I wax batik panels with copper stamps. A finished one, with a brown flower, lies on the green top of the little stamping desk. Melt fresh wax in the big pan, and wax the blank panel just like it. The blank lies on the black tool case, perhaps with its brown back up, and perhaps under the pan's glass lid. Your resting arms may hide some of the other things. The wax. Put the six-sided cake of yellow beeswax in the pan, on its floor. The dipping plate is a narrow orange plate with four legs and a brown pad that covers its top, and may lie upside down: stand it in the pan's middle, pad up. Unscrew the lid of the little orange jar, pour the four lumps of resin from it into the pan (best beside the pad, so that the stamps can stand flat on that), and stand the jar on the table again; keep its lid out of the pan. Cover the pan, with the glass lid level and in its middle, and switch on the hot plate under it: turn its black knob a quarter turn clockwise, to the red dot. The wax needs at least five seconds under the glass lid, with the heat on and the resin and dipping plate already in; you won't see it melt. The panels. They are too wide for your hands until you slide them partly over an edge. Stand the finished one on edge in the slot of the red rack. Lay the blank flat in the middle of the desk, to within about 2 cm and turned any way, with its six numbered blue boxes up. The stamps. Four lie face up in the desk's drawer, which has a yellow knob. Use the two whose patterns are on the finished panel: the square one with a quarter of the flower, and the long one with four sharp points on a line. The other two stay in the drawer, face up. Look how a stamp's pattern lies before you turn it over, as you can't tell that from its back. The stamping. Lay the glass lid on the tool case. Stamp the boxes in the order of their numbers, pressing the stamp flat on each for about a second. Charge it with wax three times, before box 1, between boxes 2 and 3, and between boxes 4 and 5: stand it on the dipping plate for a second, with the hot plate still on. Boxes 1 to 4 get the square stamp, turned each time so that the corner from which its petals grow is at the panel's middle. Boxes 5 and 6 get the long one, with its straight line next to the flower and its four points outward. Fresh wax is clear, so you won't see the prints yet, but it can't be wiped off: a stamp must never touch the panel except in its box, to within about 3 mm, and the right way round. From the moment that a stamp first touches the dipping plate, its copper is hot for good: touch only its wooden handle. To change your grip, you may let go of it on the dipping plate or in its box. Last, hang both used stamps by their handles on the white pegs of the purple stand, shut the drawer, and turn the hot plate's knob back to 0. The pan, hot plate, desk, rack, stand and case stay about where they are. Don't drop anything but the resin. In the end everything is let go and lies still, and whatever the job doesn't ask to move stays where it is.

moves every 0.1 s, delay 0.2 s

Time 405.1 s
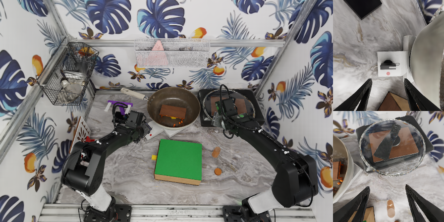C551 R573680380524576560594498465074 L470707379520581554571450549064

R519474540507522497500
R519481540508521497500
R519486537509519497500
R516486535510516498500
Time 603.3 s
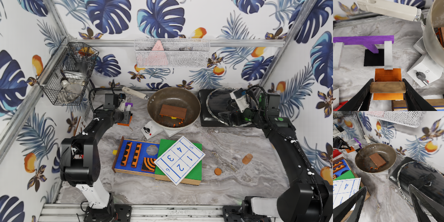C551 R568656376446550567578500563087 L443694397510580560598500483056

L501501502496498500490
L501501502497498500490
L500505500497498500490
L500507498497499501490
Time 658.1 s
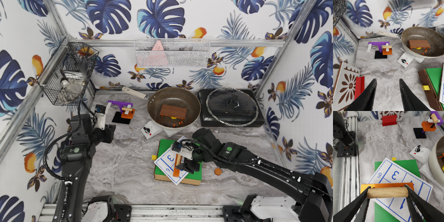C551 R511682326432571515517495598068 L437661359516557581598500481045

R482476485508468507490
R485478486508468507490
R486479487507468507490
R489480487507467507490
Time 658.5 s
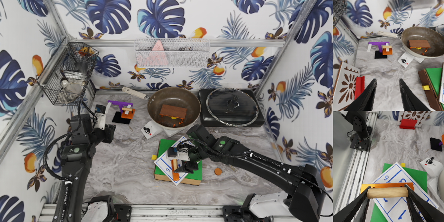C551 R507682322431573497488493599068 L437661359516557581598500481045

R491480487506467506490
R494481488506467506490
R497482488505468506490
R499485491503471506490
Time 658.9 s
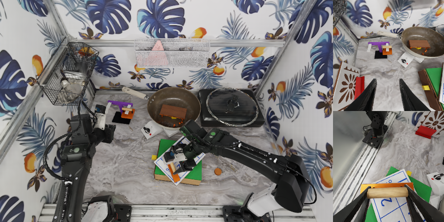C551 R504683320436574479460491591068 L437661359516557581598500481045

R499487494502473505490
R497490497500481505490
R496491498499488505490
R496491498498493505490
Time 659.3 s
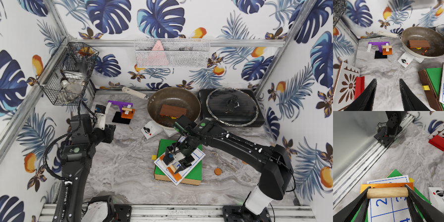C551 R503683320445576466438490578068 L437661359516557581598500481045

R494489500499495506490
R492487502499497507490
R493488502499498507490
R493489502498498506490
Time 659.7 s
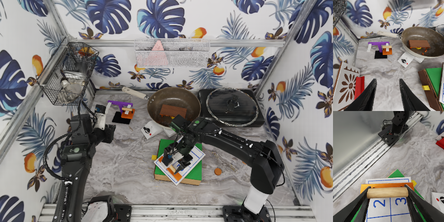C551 R503686320450577461432493573068 L437661359516557581598500481045

R493488502498499506490
R493486501498499507490
R494484500499499507490
R494482500499499508490
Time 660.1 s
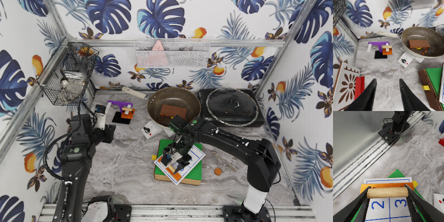C551 R502688320451577460432495573068 L437661359516557581598500481045

R494482500499499508490
R494482500499499508490
R495484500500499506490
R497488499500499505490
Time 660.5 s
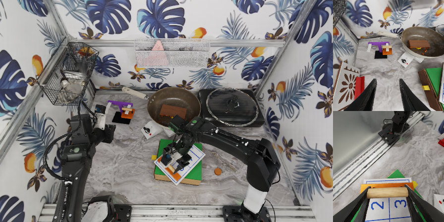C551 R502688320450576459432494573068 L437661359516557581598500481045

R499492499
R501495499
R501496499
R501497499
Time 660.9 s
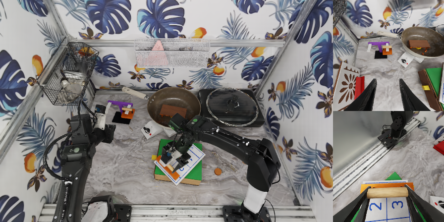C551 R500685320447574458431492572068 L437661359516557581598500481045

R501497499
R501498500
hold
hold
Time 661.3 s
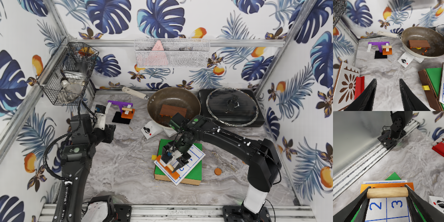C551 R500684320446573458431490572068 L437661359516557581598500481045

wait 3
R500505500500500498490
R501508500499500497490
R501508500499501497490
R501511501499501496490
R500514501498500496490
R500515501498500495490
R501518501498500495490
R501521502497500494490
R500521502497500494490
R501519502498501494490
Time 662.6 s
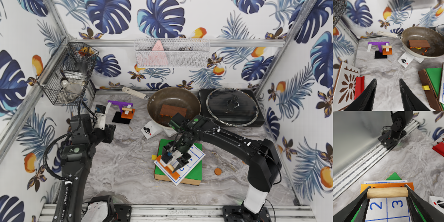C551 R500684320447573458431491572068 L437661359516557581598500481045

R501516501498500495490
R501514501499500496490
R501514501499500496490
R501514501499500496490
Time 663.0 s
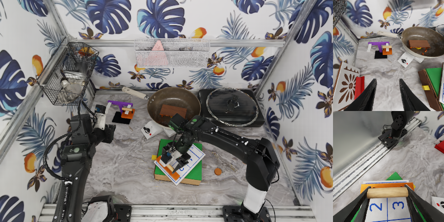C551 R500686320448574457431493572068 L437661359516557581598500481045

R501513501499500496490
R501510501500501496490
R501506501
R501502501
hold
